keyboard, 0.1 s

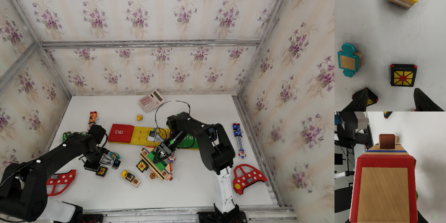R -40 783 365, -65 54 -54, 24 82 53, 52. L -312 825 362, 1 100 6, -24 6 -97, 65. Camera 878, 1 76 65, 100 -1 0

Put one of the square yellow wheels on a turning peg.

R> x41
